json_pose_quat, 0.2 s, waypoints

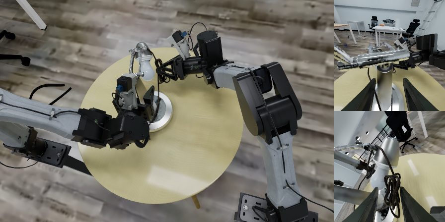R 358 33 109, -16 97 -21, 76 -2 -65, 47. L 234 43 184, 98 -2 -21, -1 -100 6, 58. Camera -61 -193 774, 37 22 -90, 27 -95 -13
{"right": {"position": [0.358, 0.033, 0.109], "rotation": [0.594, -0.681, -0.373, -0.210], "gripper": 0.047}, "left": {"position": [0.234, 0.043, 0.184], "rotation": [0.026, 0.776, 0.017, 0.630], "gripper": 0.058}}

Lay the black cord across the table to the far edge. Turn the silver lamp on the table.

{"right": {"position": [0.362, 0.039, 0.106], "rotation": [0.587, -0.689, -0.365, -0.217], "gripper": 0.046}, "left": {"position": [0.237, 0.051, 0.170], "rotation": [-0.002, 0.779, -0.005, 0.627]}}
